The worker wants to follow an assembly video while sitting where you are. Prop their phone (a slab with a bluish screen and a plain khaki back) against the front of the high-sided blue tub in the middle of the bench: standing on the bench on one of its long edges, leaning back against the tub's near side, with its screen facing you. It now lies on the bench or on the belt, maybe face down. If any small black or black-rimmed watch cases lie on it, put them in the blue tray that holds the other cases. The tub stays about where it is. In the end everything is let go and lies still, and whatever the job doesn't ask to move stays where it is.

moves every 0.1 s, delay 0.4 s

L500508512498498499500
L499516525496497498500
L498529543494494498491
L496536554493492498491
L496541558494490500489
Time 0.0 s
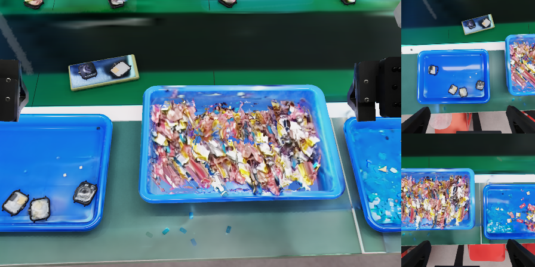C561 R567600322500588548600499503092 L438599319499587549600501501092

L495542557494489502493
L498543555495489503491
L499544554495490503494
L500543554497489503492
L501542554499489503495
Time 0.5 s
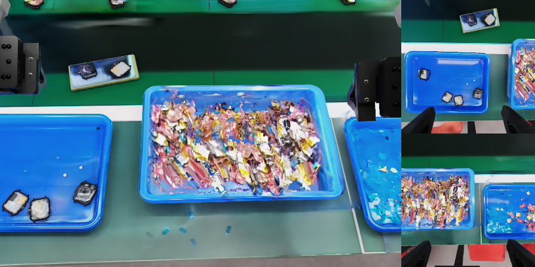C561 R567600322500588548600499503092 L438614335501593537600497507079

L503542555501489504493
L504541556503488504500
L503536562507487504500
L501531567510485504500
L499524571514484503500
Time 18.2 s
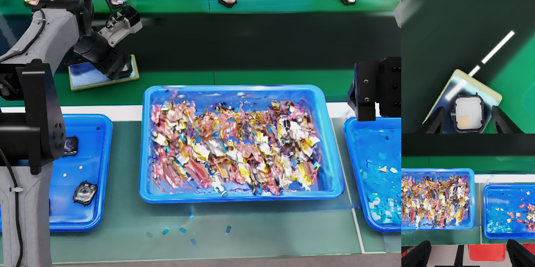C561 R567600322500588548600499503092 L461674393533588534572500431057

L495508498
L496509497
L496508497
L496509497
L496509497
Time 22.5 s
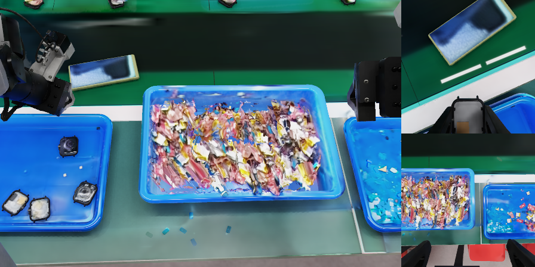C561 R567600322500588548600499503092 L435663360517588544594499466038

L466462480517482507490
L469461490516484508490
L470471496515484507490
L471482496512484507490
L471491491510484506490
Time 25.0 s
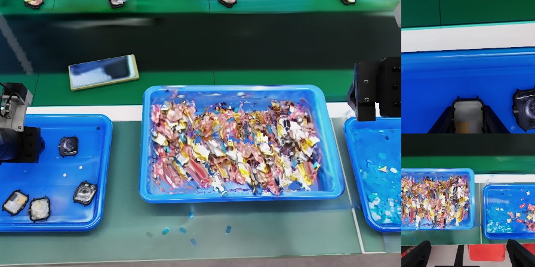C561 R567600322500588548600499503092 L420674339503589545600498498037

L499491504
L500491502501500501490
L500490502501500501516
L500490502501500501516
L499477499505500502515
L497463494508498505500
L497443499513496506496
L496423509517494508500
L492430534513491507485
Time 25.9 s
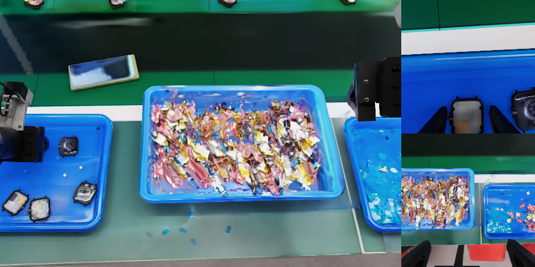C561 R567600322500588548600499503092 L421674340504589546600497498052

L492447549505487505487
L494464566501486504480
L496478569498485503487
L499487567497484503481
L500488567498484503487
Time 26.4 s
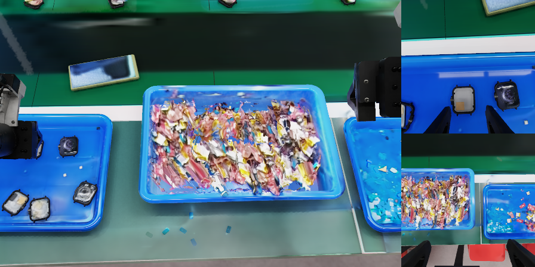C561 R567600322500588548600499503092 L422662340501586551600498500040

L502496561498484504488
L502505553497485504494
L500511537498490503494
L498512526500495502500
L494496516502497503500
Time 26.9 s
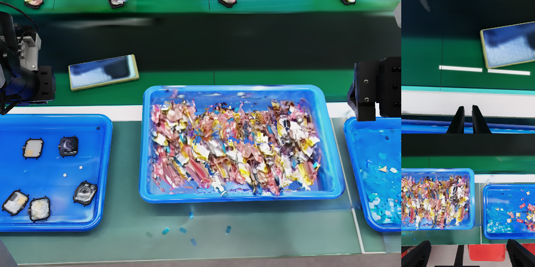C561 R567600322500588548600499503092 L425664367498590544599497511009

L493481517505497504500
L492470519508497504500
L493471517508497504500
L493473515507497504500
L493473515507497504500
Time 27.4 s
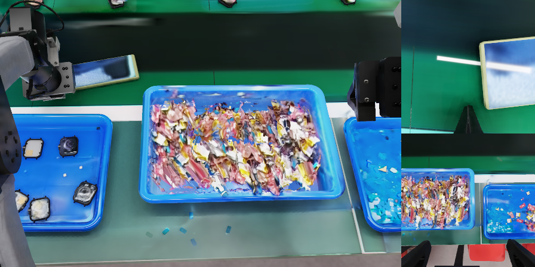C561 R567600322500588548600499503092 L428678376497594534599497516000

L493475513506498504500
L495480509505498504500
L496485504503499503500
L498488502503499502500
L500489502
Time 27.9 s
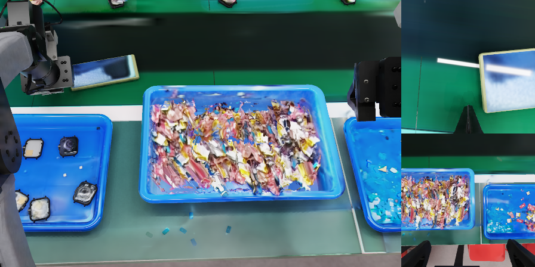C561 R567600322500588548600499503092 L427675379496593537598497517000

L501489502
L501491502
L502496501
L501502500
L501504499
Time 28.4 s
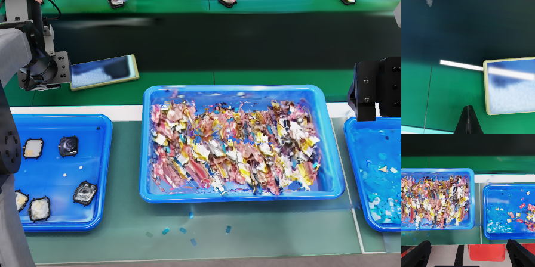C561 R567600322500588548600499503092 L425673380493592539598500519000

L501504499
L501504499
L500504499
L500503500
L500501502
L500500502
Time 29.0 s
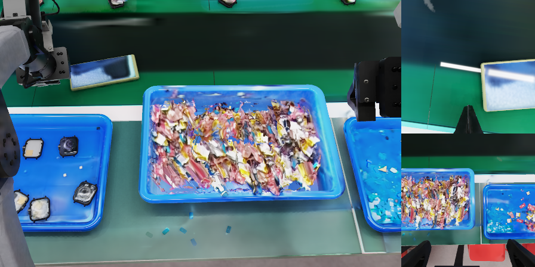C561 R567600322500588548600499503092 L426670380492591540598500519000

hold
hold
L500505501499501499500
L499509500498500499500
L499511500
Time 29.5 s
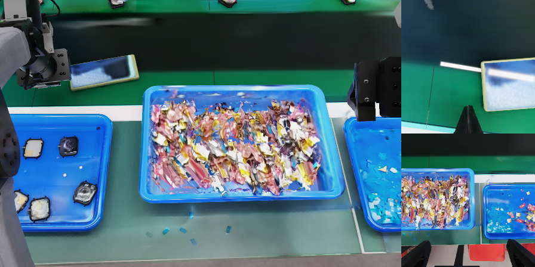C561 R567600322500588548600499503092 L426671380492591540598500519000

L499512500
L499514499497500499500
L499517499496500499500
L498520498496500499500
L498522498495500499500
L498522498495500499500
L498521498496500499500
L498518499496500499500
L498516499497500499500
L498516499497500499500
L498516499497500499500
L498514499497500499500
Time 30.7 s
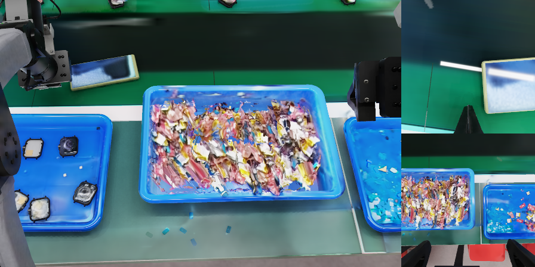C561 R567600322500588548600499503092 L426672380492592540598500519000

L499508500
L500501502
L499496503
L500497501
hold
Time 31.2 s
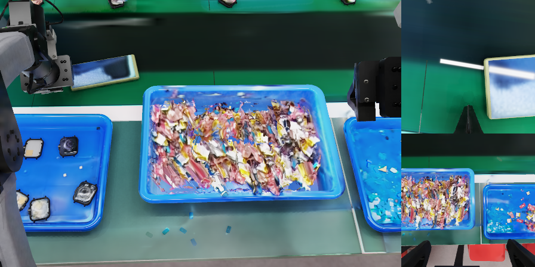C561 R567600322500588548600499503092 L426677379493593537598500519000

L500501497
L499501497
L500501497
L500502497
L500501497
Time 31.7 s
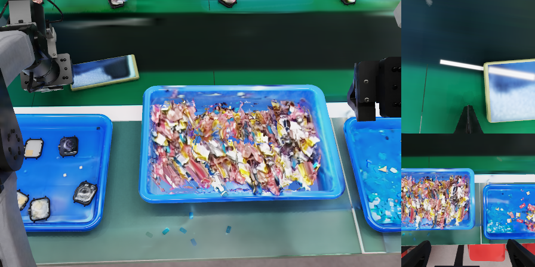C561 R567600322500588548600499503092 L426676380493592538598500519000

L500501498
L500501498
L499501498
L500501498
L500501498
L500501498
L500501498
L500501498
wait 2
L502501499
L504501500
L509501501500502500500
L515501502500504500500
L520501502500505500500
L524501503500505500500
L528501503500506500500
L528501503500506500500
L530501502500507500500
L535500502500508499500
L545501503500510499500
L554501503500512498500
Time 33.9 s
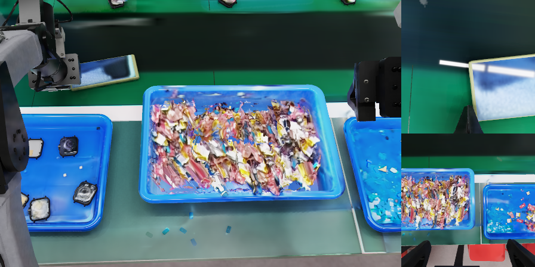C561 R567600322500588548600499503092 L430676381494593537599500515000

L563501502500514496500
L569502502500515494500
L559502499499513495500
L544502498499510496500
L538502497499508498500
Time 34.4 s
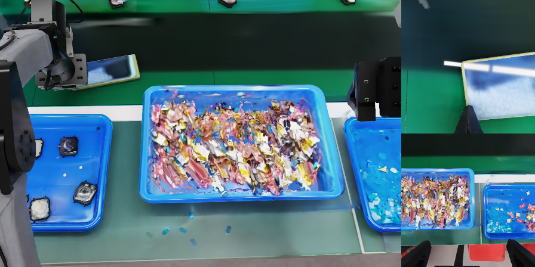C561 R567600322500588548600499503092 L435676382491592538599505512000

L537501497500508498500
L524496499501505498500
L510491501502502498500
L501477501505500498500
L501463501507500498500
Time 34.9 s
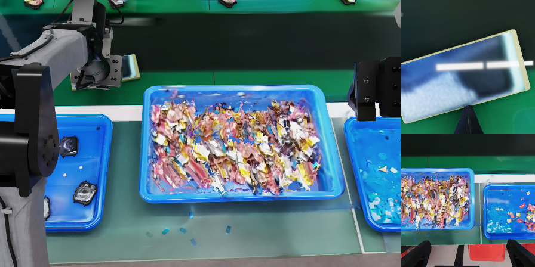C561 R567600322500588548600499503092 L454676382500593538600502497000

L503453504509507498514
L506444509511513497508
L508459511508520495515
L510476511504524495508
L512486512502527495519
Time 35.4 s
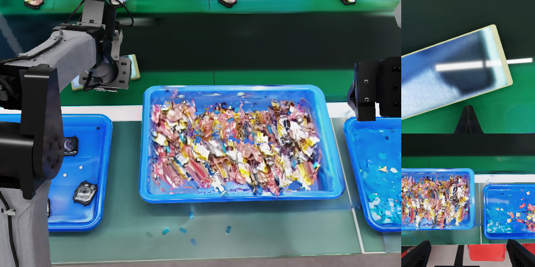C561 R567600322500588548600499503092 L458675381501593538600501494001

L514496511501529495513
L514507508500530495520
L514511506500531495514
L513508507503530494520
L513503510506530494513
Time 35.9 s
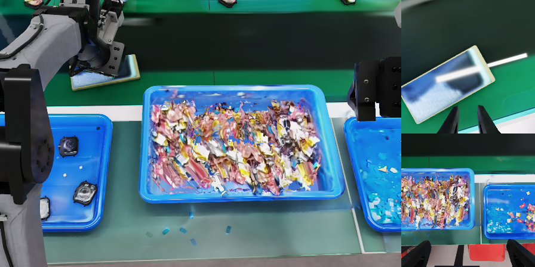C561 R567600322500588548600499503092 L458664385513590542596499473027

L513500511508530494521
L513499512509528494514
L512499510507522494507
L511499508507520494514
L511499508507519494514
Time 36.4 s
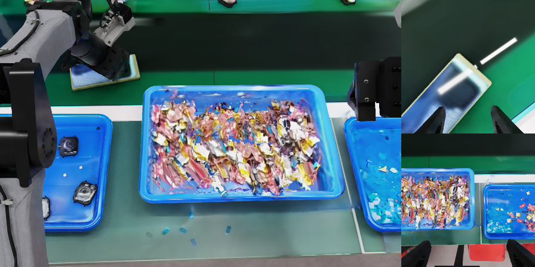C561 R567600322500588548600499503092 L460669388529589536582497443059

L510499508508519494508
L509499507508519494509
L509499506508518494508
L509498504506514495500
L509498502504509495500
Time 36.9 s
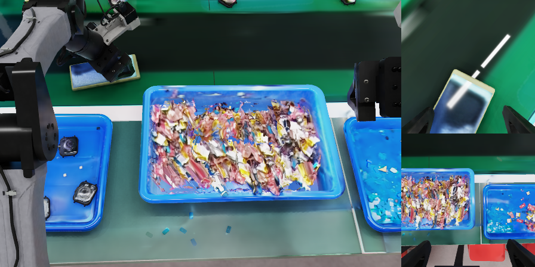C561 R567600322500588548600499503092 L461669392540584536566501425083

L509497500502506496500
L508497501501504496500
L508497501501503496500
L508497501500503496500
L507499500500502496500
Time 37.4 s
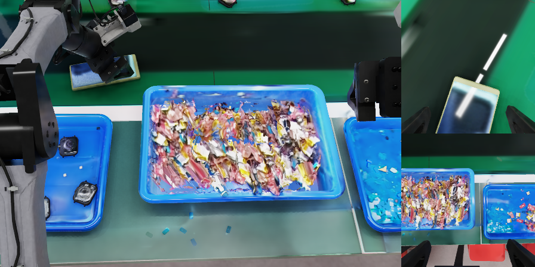C561 R567600322500588548600499503092 L462670394547581535554505416091

L505500500
L503501499
L501501499
hold
hold
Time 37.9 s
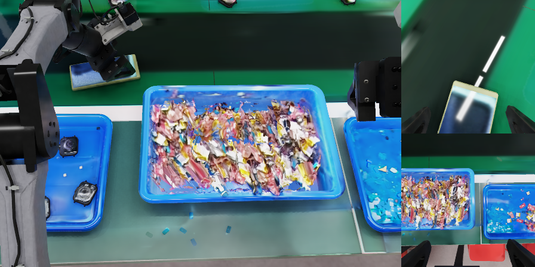C561 R567600322500588548600499503092 L463669394550579535552505415091

hold
L500502499
hold
L500502499
L500502499
L500502499
L500502499
L500502499
L500502499
L500502499
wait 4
L499486500502500501500
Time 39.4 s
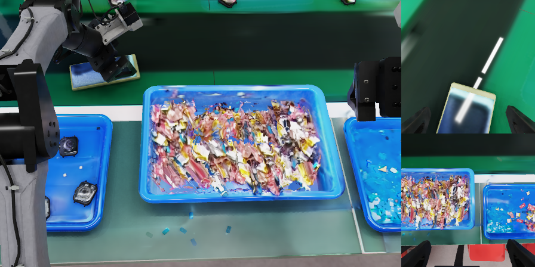C561 R567600322500588548600499503092 L464669394551579534551504414091

L499471501505500501500
L494453501507495502500
L489436501509490502500
L478431504509483504488
L469433509509477506488
L463450511506473506483
L459468510503471505489
L459479507501470504484
L460480505502469504489
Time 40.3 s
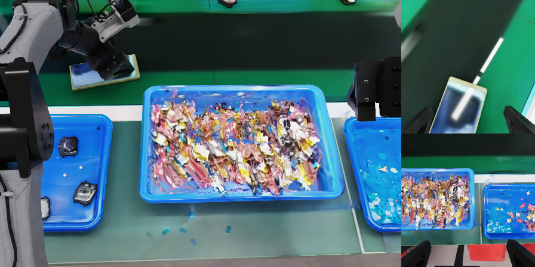C561 R567600322500588548600499503092 L462662391548580536557503418083

L461474505504469504484
L461468507506469504489
L461465509507469504484
L460467508507468504490
L460469506507468504485
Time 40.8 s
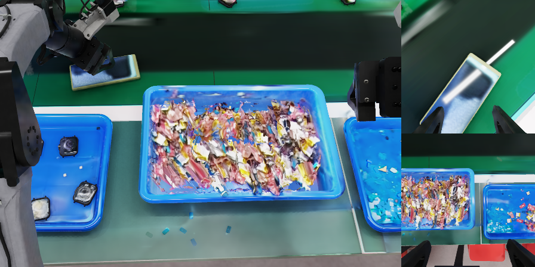C561 R567600322500588548600499503092 L451664388533586540579498439057

L460470504507468504489
L459469504509468504484
L459468504510468505489
L459470504510468505485
L459471505510468506491
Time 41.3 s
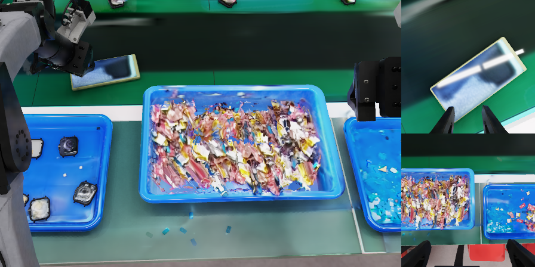C561 R567600322500588548600499503092 L442666385517589542595496469032

L461486505508470506492
L462499503505471506500
L476502504503482504495
L488505506501492502500
L492503507501496502500
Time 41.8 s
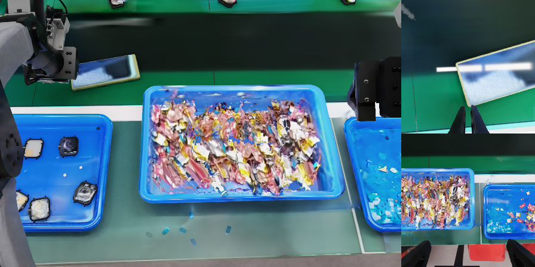C561 R567600322500588548600499503092 L432669380502591541600497502006

L493501508502498503500
L492492510504498503500
L492486511505498503500
L492486511505498504500
L492486511505498504500
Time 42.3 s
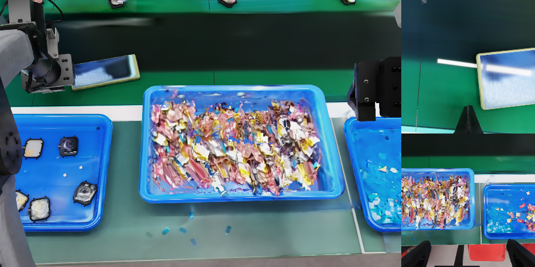C561 R567600322500588548600499503092 L428675378497593536599497516000

L492486511505498503500
L493487510505498503500
L494491507504498503500
L495493504503498502500
L497494503
L498495502
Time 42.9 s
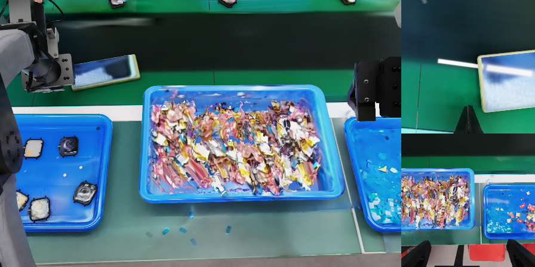C561 R567600322500588548600499503092 L428675379496593537599498517000

L499495502
L499496501
L500496500
L500496500
L500497500
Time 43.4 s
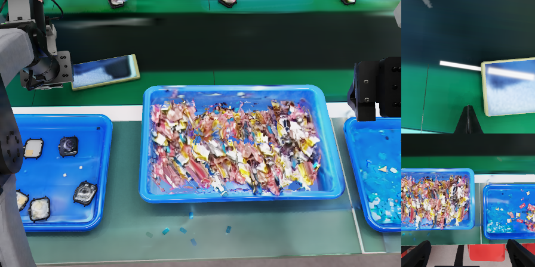C561 R567600322500588548600499503092 L426674380493592539598500518000

L500497500
L500497500
L500497500
L501497500
L501497500
L501498500
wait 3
L500505498
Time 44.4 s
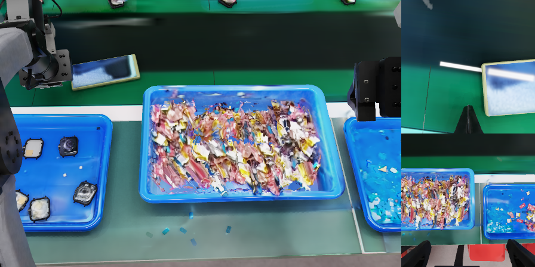C561 R567600322500588548600499503092 L426673381493591540598500519000

L500508497498500500500
L500510497
L499513496497500499500
L499516495496500499500
L499519495495500499500
L500519495495500499500
L500519495495500499500
L500519495495500499500
L500519495495500499500
L500519495495500499500
L500519495495500499500
L501516495496500499500
L501510497
L501502498
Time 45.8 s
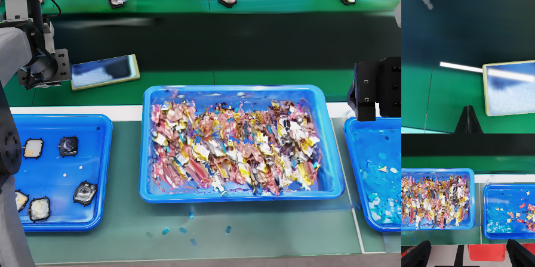C561 R567600322500588548600499503092 L426672381493591540598500519000

hold
hold
L504501499499501500500
L506502499
L508503500499502500500
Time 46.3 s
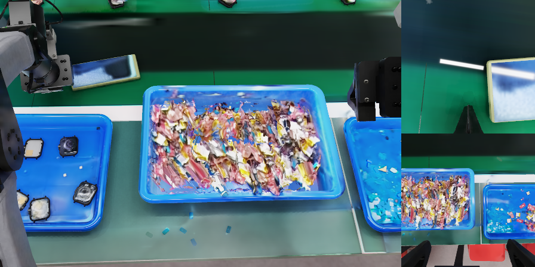C561 R567600322500588548600499503092 L426677380493593537598500519000

L508502500
L506502500
L506502500
L506502500
L506502500
L506502500
L506502500
L505501500
L504500500
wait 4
L501500500
L504500501500501500500
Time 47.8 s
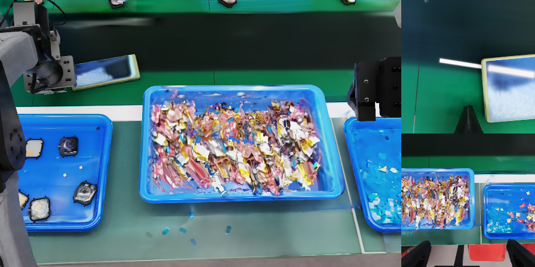C561 R567600322500588548600499503092 L427678380494593536598500518000

L508500501
L513500502500503500500
L515500502500504500500
L516500502500504500500
L516500502500504500500
L518500502500504500500
L527500503500506499500
L537500503500508498500
L543500503500510497500
